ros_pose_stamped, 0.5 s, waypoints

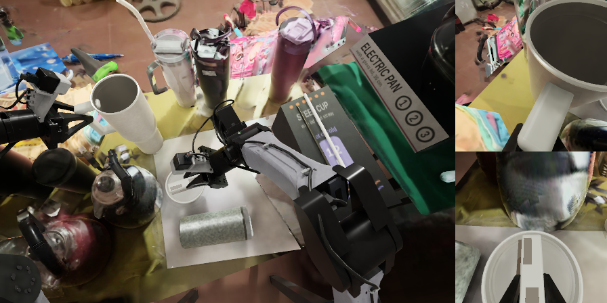R 365 61 67, -14 81 -57, 99 14 -5, 24. L 513 262 204, 44 -65 -62, -82 -57 2, 23. Camera 179 -19 680, 38 -4 -92, -16 -99 -2
right_pose: {position: {x: 0.3653, y: 0.0610, z: 0.0671}, orientation: {x: -0.591, y: -0.661, z: -0.286, w: 0.364}}
right_gripper: {position: 0.0241}
left_pose: {position: {x: 0.5128, y: 0.2624, z: 0.2042}, orientation: {x: 0.800, y: -0.415, z: 0.381, w: 0.207}}
left_gripper: {position: 0.0231}

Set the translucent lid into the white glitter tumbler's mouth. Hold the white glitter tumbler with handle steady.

right_pose: {position: {x: 0.3875, y: 0.0505, z: 0.1631}, orientation: {x: -0.668, y: -0.564, z: -0.371, w: 0.311}}
right_gripper: {position: 0.0000}
left_pose: {position: {x: 0.5125, y: 0.2624, z: 0.2042}, orientation: {x: 0.800, y: -0.414, z: 0.381, w: 0.207}}
left_gripper: {position: 0.0159}
